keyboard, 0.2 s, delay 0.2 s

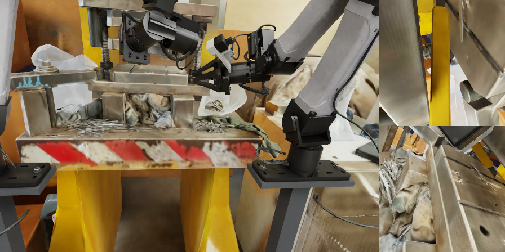R 31 119 678, -97 19 18, 5 -52 85, 22. L -166 57 663, -53 33 78, 6 93 -35, 14. Camera 274, 2 37 93, 100 -6 0

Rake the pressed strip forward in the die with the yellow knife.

R> x1 L> a1 f5 s2 j1 x14
